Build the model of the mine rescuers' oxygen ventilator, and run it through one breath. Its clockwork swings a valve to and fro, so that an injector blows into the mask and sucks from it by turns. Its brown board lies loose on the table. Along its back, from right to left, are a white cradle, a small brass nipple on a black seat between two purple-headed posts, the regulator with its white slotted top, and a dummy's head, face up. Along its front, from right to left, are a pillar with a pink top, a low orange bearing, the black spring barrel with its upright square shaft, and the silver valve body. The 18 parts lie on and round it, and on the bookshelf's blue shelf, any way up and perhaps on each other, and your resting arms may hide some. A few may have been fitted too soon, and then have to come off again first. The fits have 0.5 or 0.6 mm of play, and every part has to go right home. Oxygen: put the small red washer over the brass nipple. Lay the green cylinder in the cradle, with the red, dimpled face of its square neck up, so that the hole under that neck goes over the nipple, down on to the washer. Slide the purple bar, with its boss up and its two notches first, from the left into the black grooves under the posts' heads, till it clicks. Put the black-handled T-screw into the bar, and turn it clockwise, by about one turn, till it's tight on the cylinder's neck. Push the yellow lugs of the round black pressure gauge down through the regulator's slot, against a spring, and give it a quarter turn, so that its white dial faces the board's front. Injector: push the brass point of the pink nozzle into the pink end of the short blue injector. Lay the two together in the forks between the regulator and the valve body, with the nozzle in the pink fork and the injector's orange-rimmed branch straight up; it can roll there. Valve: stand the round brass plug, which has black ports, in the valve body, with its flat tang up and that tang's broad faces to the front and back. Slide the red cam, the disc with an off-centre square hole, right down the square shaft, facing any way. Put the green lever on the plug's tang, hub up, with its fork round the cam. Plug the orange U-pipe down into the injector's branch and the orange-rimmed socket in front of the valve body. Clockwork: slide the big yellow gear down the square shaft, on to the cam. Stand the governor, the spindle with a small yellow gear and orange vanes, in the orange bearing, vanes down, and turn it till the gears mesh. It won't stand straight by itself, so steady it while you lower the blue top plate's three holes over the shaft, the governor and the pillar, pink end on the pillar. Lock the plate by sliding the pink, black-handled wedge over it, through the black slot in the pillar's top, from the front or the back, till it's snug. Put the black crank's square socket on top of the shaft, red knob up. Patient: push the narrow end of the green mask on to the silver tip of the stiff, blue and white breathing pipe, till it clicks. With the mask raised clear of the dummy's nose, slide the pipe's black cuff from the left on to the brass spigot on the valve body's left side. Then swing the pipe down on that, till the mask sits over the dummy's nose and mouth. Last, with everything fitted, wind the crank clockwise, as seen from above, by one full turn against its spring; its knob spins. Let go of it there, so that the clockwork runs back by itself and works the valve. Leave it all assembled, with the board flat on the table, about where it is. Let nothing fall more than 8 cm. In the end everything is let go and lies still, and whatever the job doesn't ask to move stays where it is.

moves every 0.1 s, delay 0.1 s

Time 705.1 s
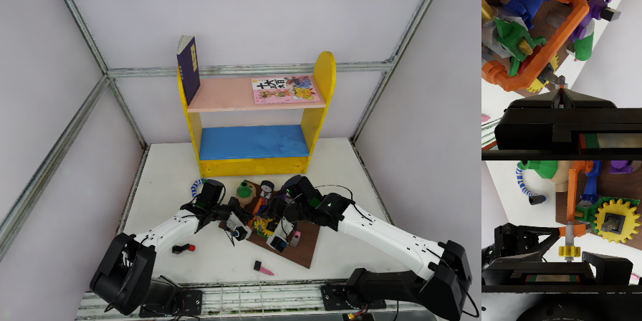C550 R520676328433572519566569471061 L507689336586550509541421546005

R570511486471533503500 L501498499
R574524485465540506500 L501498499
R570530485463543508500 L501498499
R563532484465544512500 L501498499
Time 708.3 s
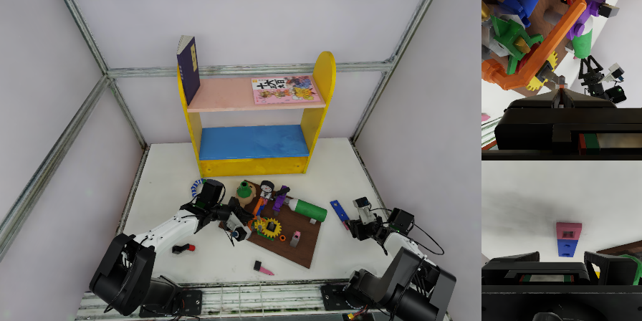C550 R608714344483570569405506471061 L507688335587549508541420545005

R495506494497500504500
R495506494498500503500
R494506495498500503500
R494506495498500503500
R495506495498500503500
R495506495498500503500
R495506495498500503500
R495506495498500503500
R495506495498500503500
R495506495498500503500
R496505495498500503500
R497503497498500503500
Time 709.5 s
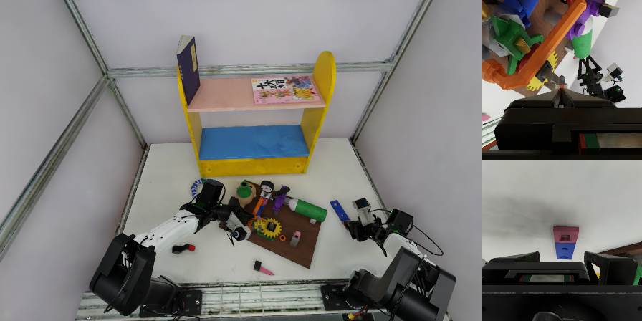C550 R608715343482571569404504471061 L507688335587549508541420545005

R497502498
R497501498
R497500498
R497500498
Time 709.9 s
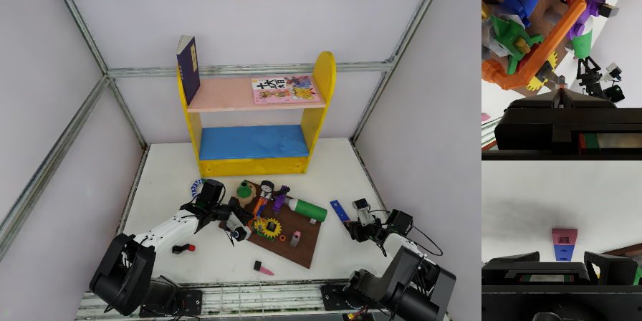C550 R608715343482571568404503471061 L507688335587549508541420545005

R497500499
R497500499
R497500499
R497500499
R497500499
R497502500
R496504502
R495506504
R496507505500500502500
R498507506
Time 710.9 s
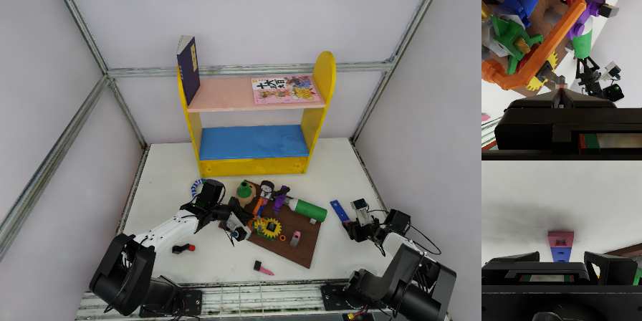C550 R606717343480572567405501470061 L507688335587549508541420545005

R499506507
R499505508
R500505509
R501505509
